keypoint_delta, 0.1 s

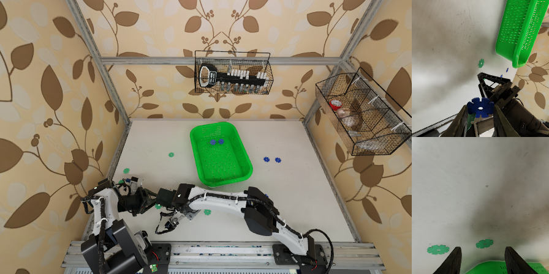R -73 839 291, 3 96 29, -72 -18 67, 50. L -205 756 291, 71 62 34, 52 -79 33, 31. Camera 882, 0 77 64, 100 0 0

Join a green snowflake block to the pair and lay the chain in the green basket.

R518492539501502467488513469 L500500500495509496506491504
